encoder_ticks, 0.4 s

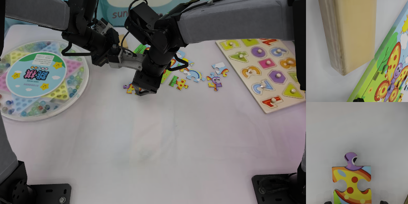R joints 47 121 87 -39 -8 -26, 295 45 22, 8 31 -95, 96 -28 -1, 49. L joints -15 119 73 -19 38 -35, 403 96 17, 14 -66 -73, 14 -72 68, 0. Camera -61 44 533, 50 -5 -86, -5 -100 3
2581,3422,3038,1602,1952,1749,49,1874,3405,2881,1826,2476,1648,0

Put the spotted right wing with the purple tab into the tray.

2582,3402,3015,1628,1938,1726,50,1873,3406,2880,1818,2461,1640,0
